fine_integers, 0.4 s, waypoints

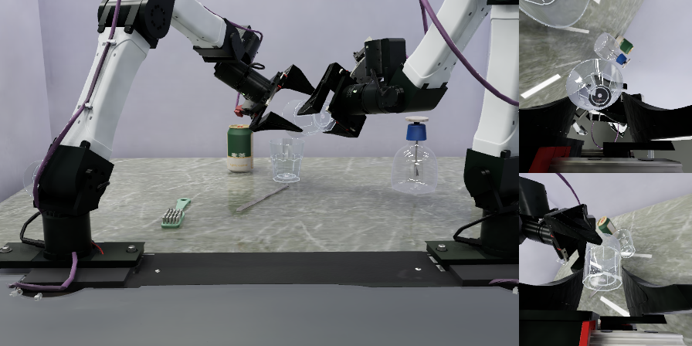R 370 -81 162, 85 52 -14, 36 -75 -56, 70. L 392 -59 171, 8 -82 -56, 47 -46 75, 86. Camera -705 46 303, 97 -1 -23, -1 -100 0
37050,-8095,16188,-19461,491,-14265,6987,39182,-5894,17119,20960,5790,-1972,8598

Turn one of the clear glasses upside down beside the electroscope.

37204,-9300,16683,-21472,317,-13058,5181,38499,1687,20047,22067,5510,-1514,8637
